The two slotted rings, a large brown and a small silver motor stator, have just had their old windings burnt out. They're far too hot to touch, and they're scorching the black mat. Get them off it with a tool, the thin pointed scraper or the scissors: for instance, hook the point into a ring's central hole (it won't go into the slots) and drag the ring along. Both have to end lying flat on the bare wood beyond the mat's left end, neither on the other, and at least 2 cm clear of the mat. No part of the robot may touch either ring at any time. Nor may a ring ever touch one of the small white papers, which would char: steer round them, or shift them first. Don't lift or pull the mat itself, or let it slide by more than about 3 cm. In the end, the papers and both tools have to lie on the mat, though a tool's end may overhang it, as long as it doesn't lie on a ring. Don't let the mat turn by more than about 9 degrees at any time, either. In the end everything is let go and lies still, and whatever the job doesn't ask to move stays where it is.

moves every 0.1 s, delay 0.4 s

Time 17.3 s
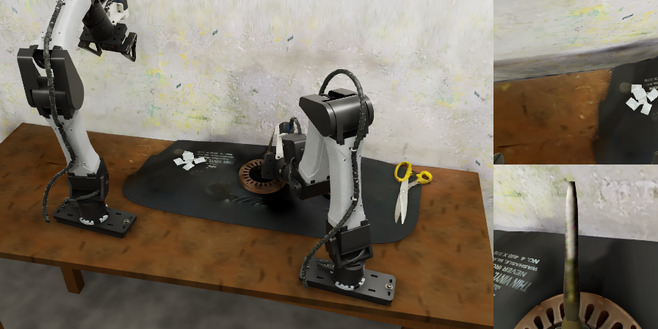C538 R514719524461538584591530528012 L418656548514589544595501469094

hold
hold
hold
hold
R497502502500506501490
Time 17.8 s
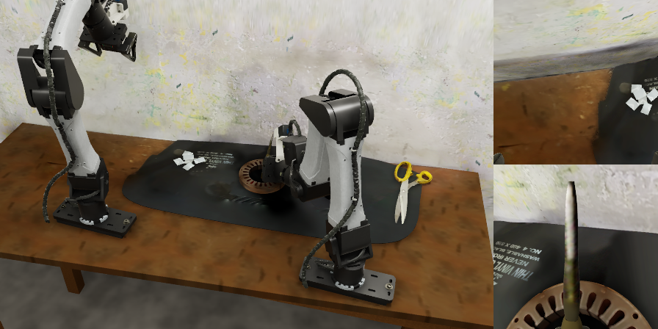C538 R514720523460539583591529530012 L418656548514589544595501469094

R493504504501511502490
R485504499500510502490
R482506496498509501490
R480503495498508501490
R478502494498507501490
R475505492496505502490
R464508487494501505490
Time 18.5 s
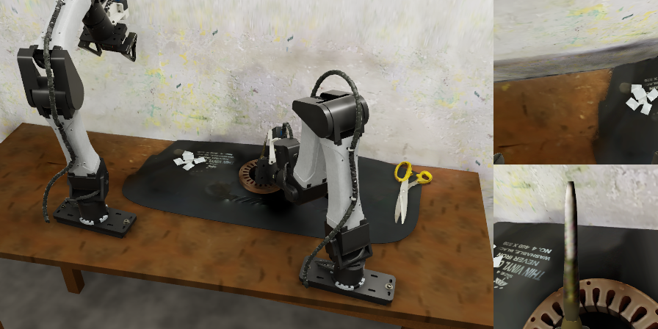C538 R508720520462538584592529528012 L418656548514589544595501469094

R446507479494501507490
R428507470493501509490
R412507463493504510490
R409508461493508510490
R416507466494512509490
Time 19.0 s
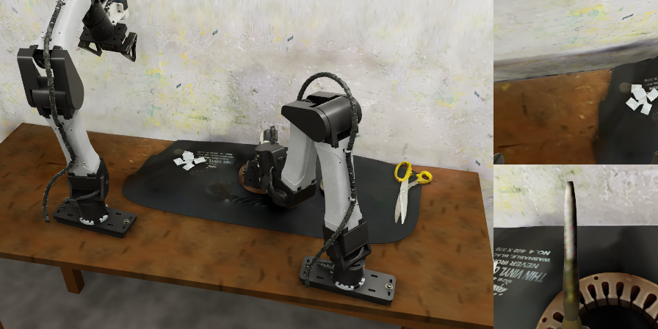C538 R505720519478538590596524513012 L418656548514589544595501469094

R424507471494514508490
R428505478495513508490
R425503482495510509490
R410496495497499511490
R396490505498488512490
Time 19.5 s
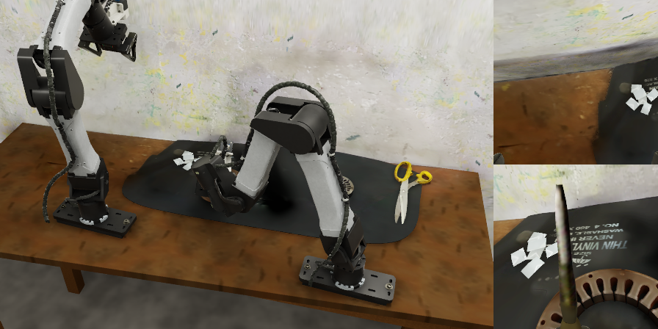C538 R474719507487538591596528502012 L418656548514589544595501469094

R392482515503474510490
R391474520508463508490
R396473521513454504490
R397472523517448503490
R397476515518444502490
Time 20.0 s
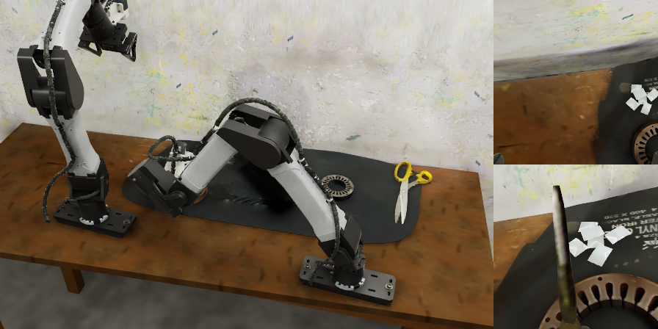C538 R447719509491538592597526499012 L418656548514589544595501469094

R397479507519442501490
R400491494516444499490
R405505484514448497490
R414508477511456498490
R425511474509462498490
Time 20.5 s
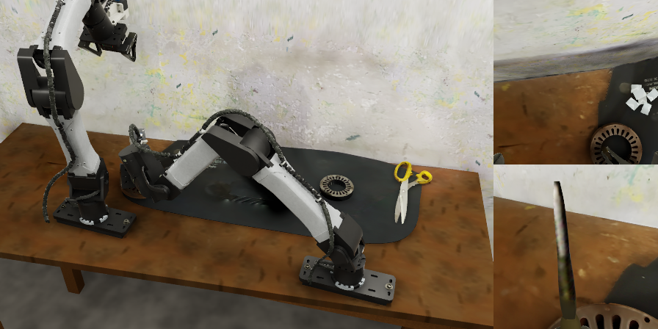C538 R419719522452532581587513547012 L418656548514589544595501469094

R442514474506471498490
R456515476504478499490
R472517481500487498490
R484520490498495498490
R495516498497500498490
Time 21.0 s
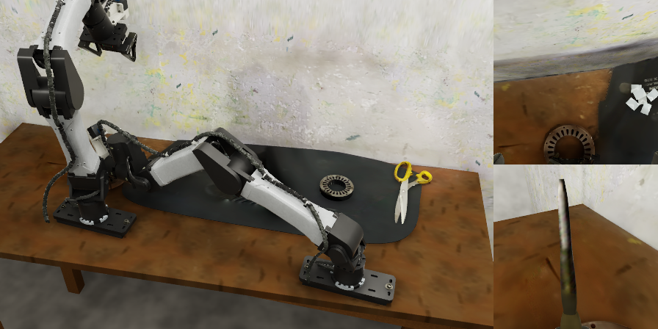C538 R390716523419520556557502582012 L418656548514589544595501469094

R500508503498503500490
R508511507497505499490
R515512510496507497490
R520505510494509494490
R521493509492510492490
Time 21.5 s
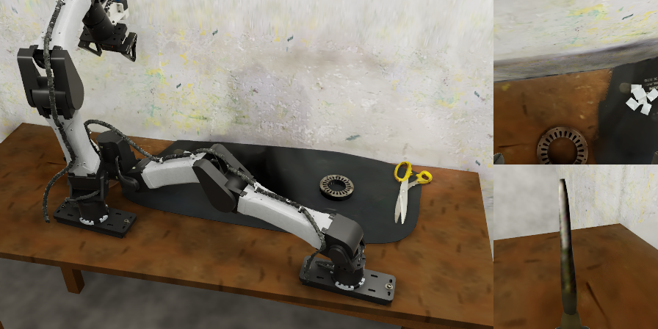C538 R382713520413515548548501588012 L418656548514589544595501469094

R521474509493512495490
R521454510495513500490
R537451510494520504490
R553455509492527506490
R559478506490527503490
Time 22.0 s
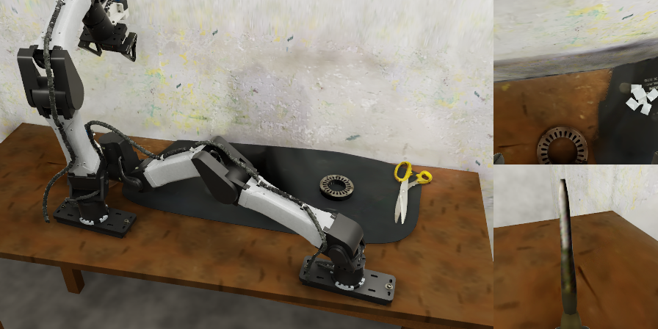C538 R387715520418523552554502584012 L418656548514589544595501469094

R555494504491525502490
R534502503494517502490
R518504503496511501490
R506498503498506502490
R503495501499504502490
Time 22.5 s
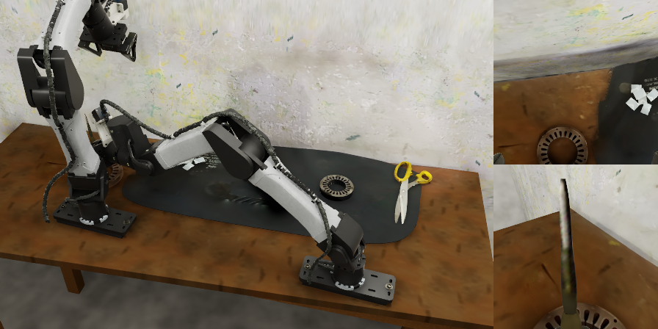C538 R406703521433529568573508568012 L418656548514589544595501469094

R502495500499503502490
R502495500499503502490
R501496500499503502490
R501496500
R500496500
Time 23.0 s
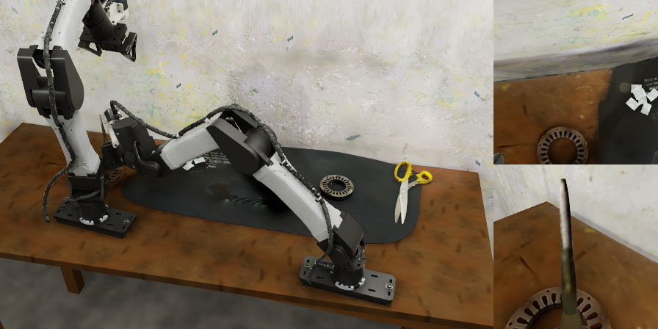C538 R410705522438531572577509563012 L418656548514589544595501469094

R500496500
R500497500
R500498500
hold
hold
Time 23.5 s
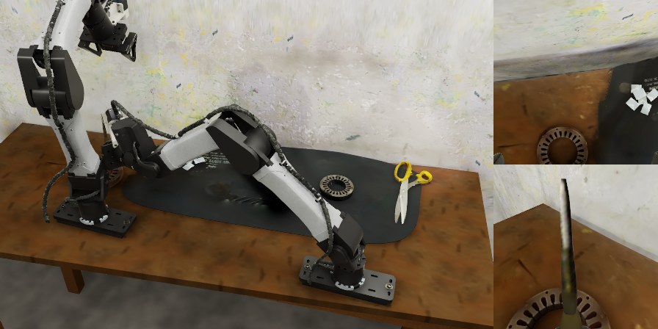C538 R410705522440531573579511560012 L418656548514589544595501469094

hold
hold
hold
hold
R504495502505498500490
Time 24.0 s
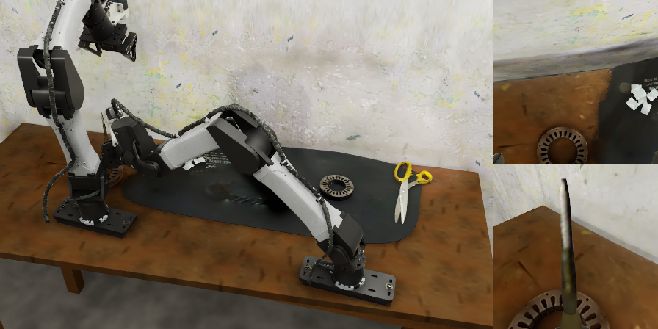C538 R410704522440531573579511560012 L418656548514589544595501469094

R508491504508496500490
R518500506511495498490
R524509507513495497490
R523522509509498497490
R517530508505499498490
R506525505503500501490
R500528502
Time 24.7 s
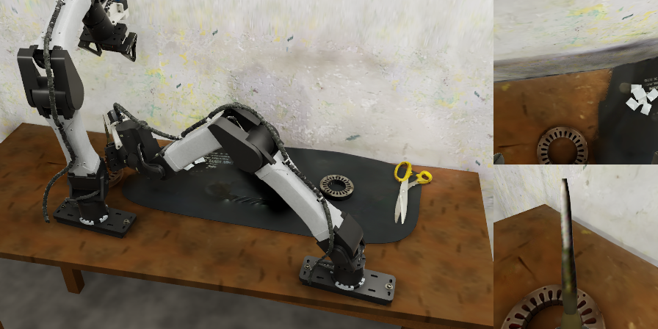C538 R414706521438529573577505564012 L418656548514589544595501469094

R499537502
R500548502
R499547500499498496490
R497540499499497496490
R492531498500495496490
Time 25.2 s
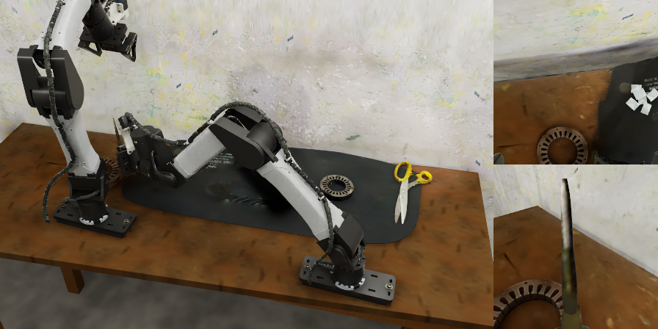C538 R418709523438524575577503563012 L418656548514589544595501469094

R487527497500493496490
R476520493501490499490
R468515488502487501490
R463514486502485501490
R458513483502483502490
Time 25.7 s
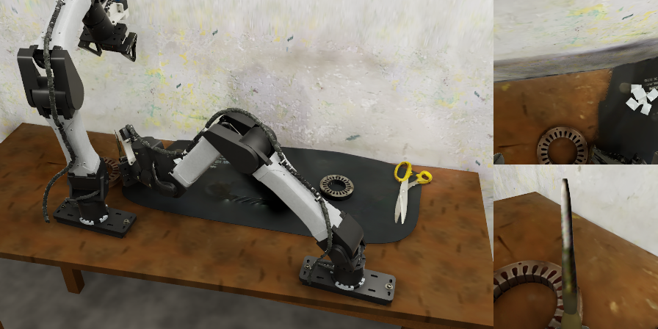C538 R417717522437526573576501565012 L418656548514589544595501469094

R463517489502485500490
R470524495501488499490
R481528500500492497490
R488530502499494497490
R502529509498500496490
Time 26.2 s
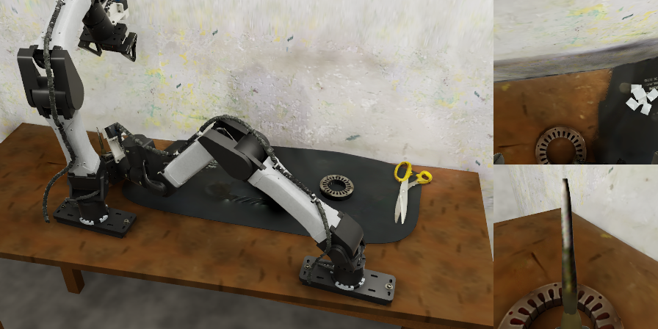C538 R404711520426517565566504575012 L418656548514589544595501469094

R512526516498505496490
R517531514498506493490
R520536513497506491490
R518535511497505492490
R513526508498503494490
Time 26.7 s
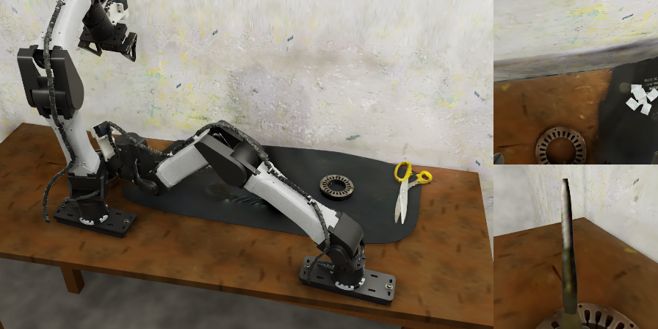C538 R399711520422515561562504578012 L418656548514589544595501469094

R508517507499502496490
R507515506499502497490
R507515506499501497490
R507514506500501497490
R506513505
